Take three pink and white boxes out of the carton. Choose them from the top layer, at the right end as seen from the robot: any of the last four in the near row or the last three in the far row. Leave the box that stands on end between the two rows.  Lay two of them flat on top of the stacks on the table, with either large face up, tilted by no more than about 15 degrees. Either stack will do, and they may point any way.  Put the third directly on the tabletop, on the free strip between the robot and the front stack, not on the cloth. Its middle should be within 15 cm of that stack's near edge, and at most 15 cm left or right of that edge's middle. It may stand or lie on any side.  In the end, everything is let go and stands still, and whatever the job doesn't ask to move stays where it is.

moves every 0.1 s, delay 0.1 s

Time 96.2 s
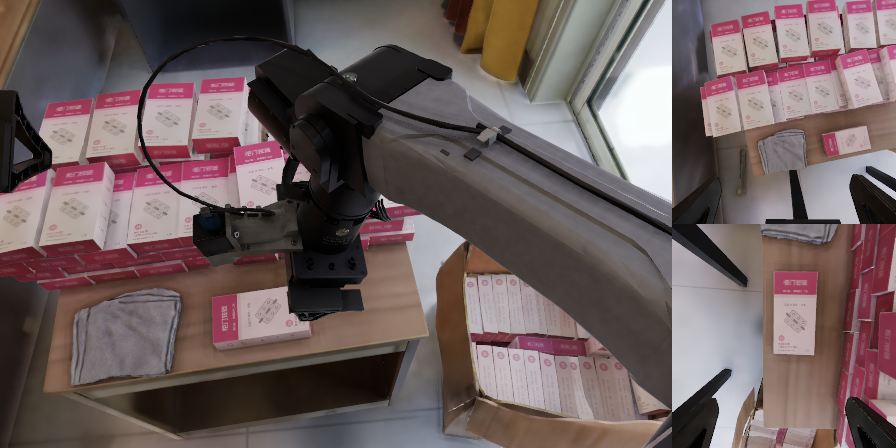C559 R489614304469595496486500599091 L429573311499587549600501499092

R509493497
R507493498
R505494499
R502497499
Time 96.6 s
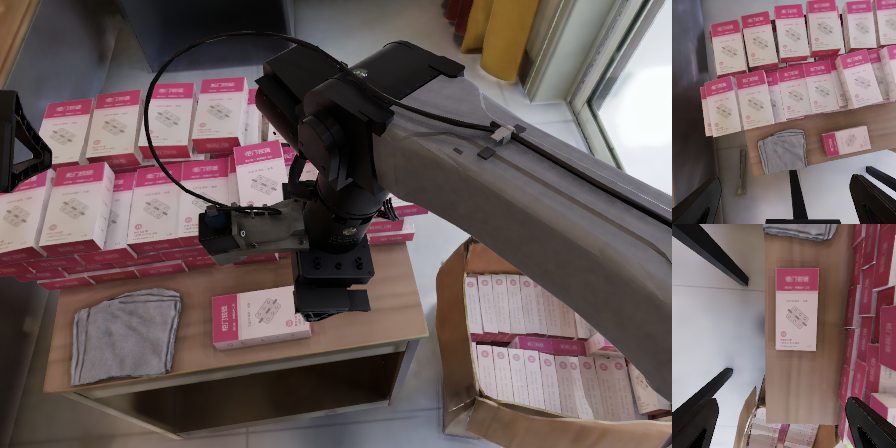C559 R491612304468595497487499599091 L429573311499587549600501499092

hold
hold
hold
hold
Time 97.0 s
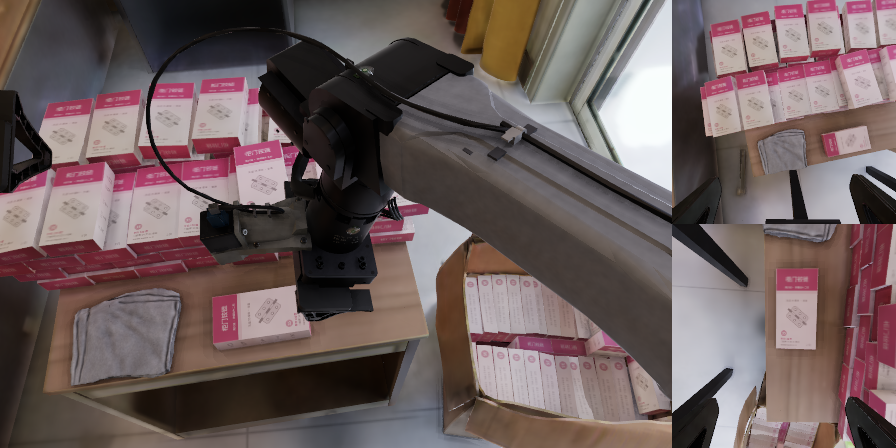C559 R491612304468595497487499599091 L429573311499587549600501499092

hold
hold
hold
hold
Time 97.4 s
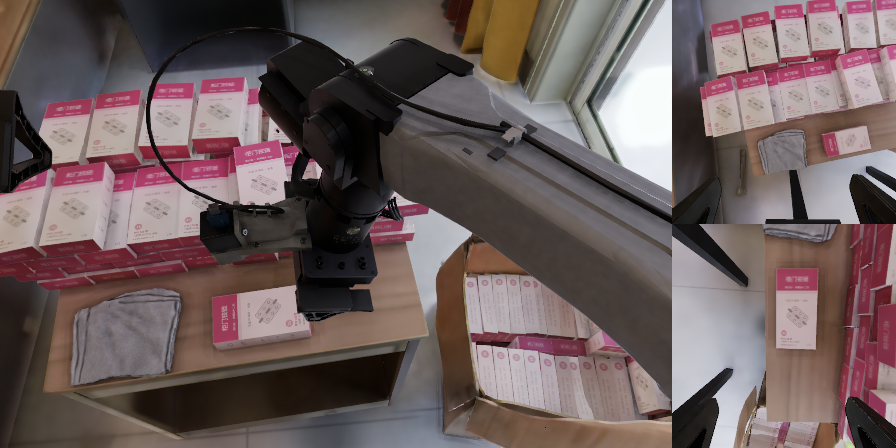C559 R491612304468595497487499599091 L429573311499587549600501499092

hold
hold
hold
hold
